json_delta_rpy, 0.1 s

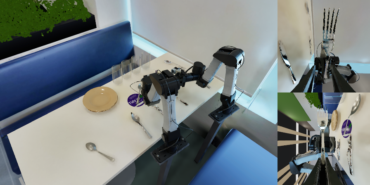R 309 -23 157, 34 94 0, -1 0 -100, 14. L 344 3 151, 20 -98 -2, 4 -1 100, 40. Camera -283 630 901, 59 -40 -71, -56 -83 0

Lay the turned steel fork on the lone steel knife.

{"right": {"position": {"x": 0.0, "y": -0.2, "z": -0.7}, "rotation": {"roll": 0.0, "pitch": 0.2, "yaw": -0.1}, "grip": 0.00}, "left": {"position": {"x": -0.1, "y": -0.2, "z": 0.7}, "rotation": {"roll": 0.0, "pitch": -0.2, "yaw": 0.0}, "grip": 0.00}}
